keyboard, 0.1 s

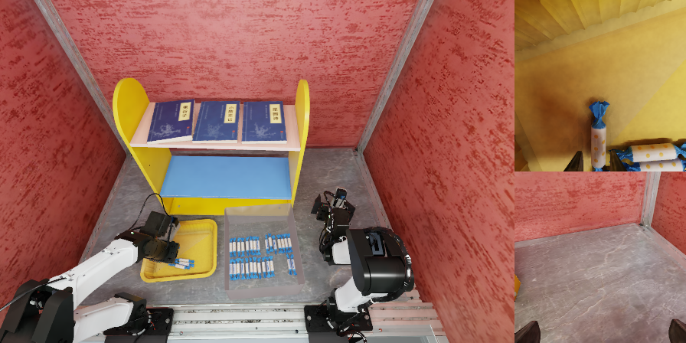R 275 772 494, 20 23 95, 98 5 -22, 93. L -313 849 319, 5 97 25, 98 0 -20, 20. Camera 887, -1 77 63, 100 1 0

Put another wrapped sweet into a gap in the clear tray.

L> f2
